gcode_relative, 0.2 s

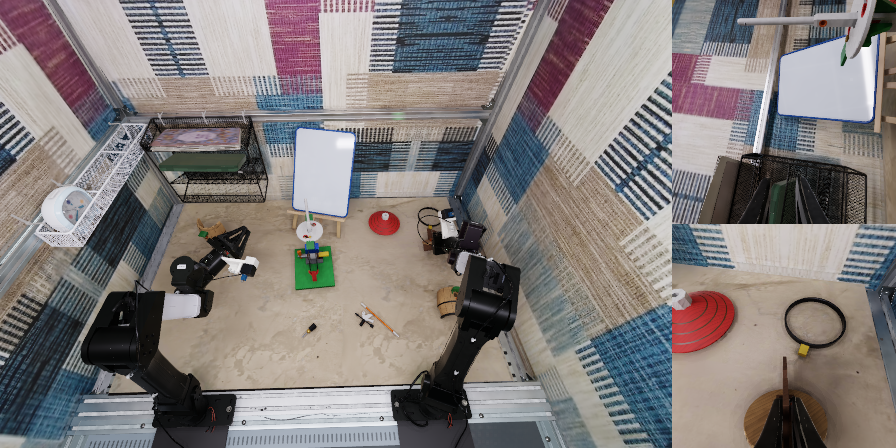R 497 -421 72, 83 13 -55, 17 -99 1, 4. L 410 195 228, 76 -63 18, 14 -11 -98, 19. Camera -107 -65 902, 62 -1 -78, -2 -100 -1

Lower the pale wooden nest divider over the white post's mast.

T1 G91 G1 X0.1 Y-0.8 Z6.2 A0.1 B0.2 C-0.1 S0.0
T2 G91 G1 X0.0 Y0.0 Z0.0 A0.0 B0.0 C0.0 S20.0
